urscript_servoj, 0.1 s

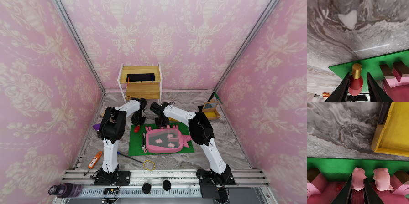R joints 43 135 109 -65 1 37, 332 -1 24, 0 -2 -100, 10 -99 2, 22. L joints -20 123 90 -67 1 -5, 336 180 29, -17 6 -98, -27 -96 -1, 39. Camera -51 64 797, 63 0 -77, 0 -100 0
servoj([0.7556, 2.3516, 1.9079, -1.1328, 0.0107, 0.6447]) # right
rq_move(195) # right
servoj([-0.3476, 2.1467, 1.5670, -1.1699, 0.0089, -0.0847]) # left
rq_move(149) # left

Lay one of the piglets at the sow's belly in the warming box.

servoj([0.7306, 2.2488, 1.9101, -1.2019, 0.0270, 0.6211]) # right
rq_move(201) # right
servoj([-0.3143, 1.9953, 1.5304, -1.2154, -0.0100, -0.0878]) # left
rq_move(148) # left
